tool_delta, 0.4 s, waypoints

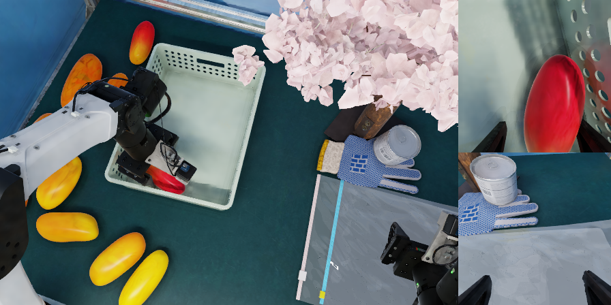R 365 703 102, 24 59 77, 95 1 -31, 92. L -147 730 253, 19 98 -10, -52 2 -85, 71. Camera 762, 0 93 36, 100 0 0

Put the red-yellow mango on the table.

R500500500500500500501 L500513484499496498432
